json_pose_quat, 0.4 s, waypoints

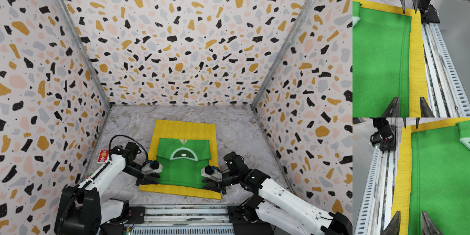R 108 -83 124, -2 82 -58, 98 -10 -18, 29. L 131 142 127, -19 -80 -57, -98 10 19, 28. Camera -124 60 878, 65 -2 -76, -1 -100 1
{"right": {"position": [0.108, -0.083, 0.124], "rotation": [0.363, -0.686, -0.563, -0.284], "gripper": 0.029}, "left": {"position": [0.131, 0.142, 0.127], "rotation": [0.394, 0.627, -0.626, 0.243], "gripper": 0.028}}

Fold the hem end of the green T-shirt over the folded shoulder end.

{"right": {"position": [0.102, -0.082, 0.098], "rotation": [0.355, -0.696, -0.554, -0.288]}, "left": {"position": [0.129, 0.146, 0.102], "rotation": [0.396, 0.619, -0.635, 0.237]}}
